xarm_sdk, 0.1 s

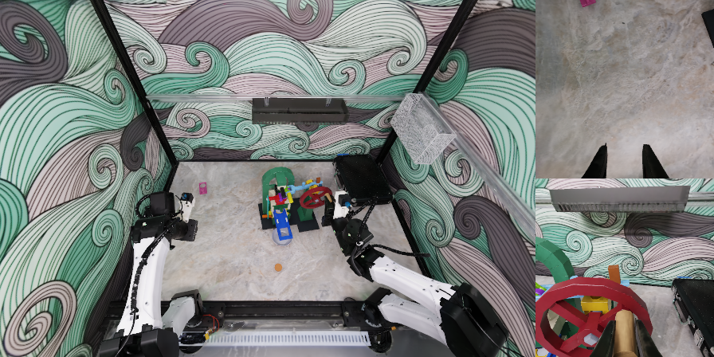R 326 -165 237, 98 18 0, 18 -98 0, 17. L 233 324 189, 46 -7 -88, -14 -99 0, 30. Camera -126 57 887, 64 0 -76, 0 -100 0
right.set_servo_cartesian([326.3, -165.4, 236.6, -130.7, -89.7, -39.2])
right.set_gripper_position(158)
left.set_servo_cartesian([232.9, 323.7, 189.5, -180.0, -28.0, -8.1])
left.set_gripper_position(277)

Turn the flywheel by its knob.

right.set_servo_cartesian([326.4, -171.3, 222.6, -51.7, -89.6, -117.4])
right.set_gripper_position(146)
left.set_servo_cartesian([232.7, 323.6, 189.5, -180.0, -28.0, -8.0])
left.set_gripper_position(280)
